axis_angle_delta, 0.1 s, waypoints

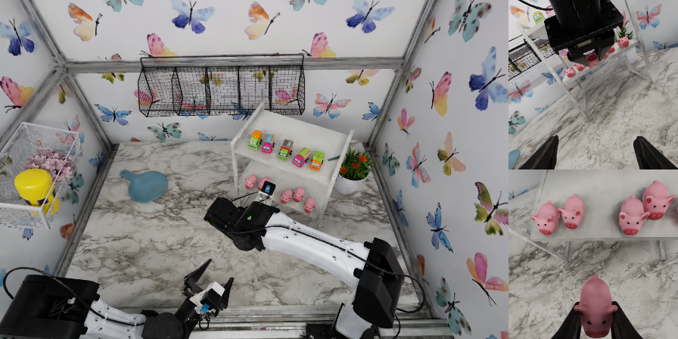R 269 -78 204, 66 -18 -73, -39 -91 -14, 25. L 130 30 164, 83 -55 -1, -49 -73 -47, 70. Camera -122 -61 893, 63 -1 -77, -1 -100 0

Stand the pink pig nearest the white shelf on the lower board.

right position: 2.8 -0.7 1.0; rotation: -0.61 -0.76 -0.22 17.9; gripper: 2.0
left position: 0.0 0.3 -0.8; rotation: 0.92 0.16 0.36 1.5; gripper: 7.0
